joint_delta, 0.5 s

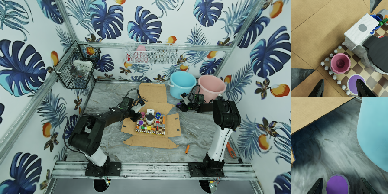R joints -3 122 63 13 -37 -32, 489 -233 28, 58 58 -57, 70 -71 -1, 57. L joints -16 92 49 -10 18 23, 343 111 86, 41 -49 -77, -77 -64 1, 49. Camera -135 84 854, 64 -2 -76, 0 -100 3

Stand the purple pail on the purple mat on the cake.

R507501499504505509499 L500500500500500500501
